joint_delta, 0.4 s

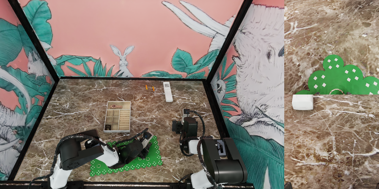R joints 3 86 19 34 8 0, 356 -312 57, 83 -10 -55, -7 -99 8, 91. L joints -70 121 45 44 -18 -10, 239 -107 16, 61 -62 -50, -71 -70 0, 28. Camera -111 -60 884, 63 -1 -78, 1 -100 2

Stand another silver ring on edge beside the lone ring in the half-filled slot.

L499503504498502500501
